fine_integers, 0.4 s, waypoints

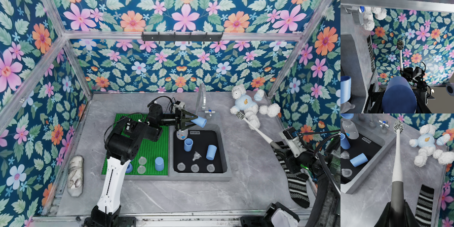R 217 -340 235, 72 23 -65, 46 -86 21, 19. L 403 -40 176, -4 -100 7, 6 6 100, 38. Camera -116 86 856, 63 -2 -77, -1 -100 1
21720,-34027,23497,-27195,-8198,-13046,1871,40299,-4023,17590,15041,150,-790,3829

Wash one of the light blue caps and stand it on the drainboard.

22711,-35235,24697,-27447,-7865,-13004,0,40277,-4023,17585,15053,189,-780,2828
